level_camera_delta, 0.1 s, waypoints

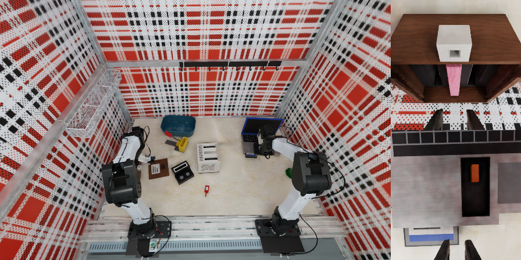R 384 840 538, 3 93 36, 100 0 -7, 15. L -363 774 422, -50 86 -6, 14 2 -99, 24. Camera 896, 0 76 65, 100 0 0

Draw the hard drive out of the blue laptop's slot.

R487490494501502500499 L500500499500500500499
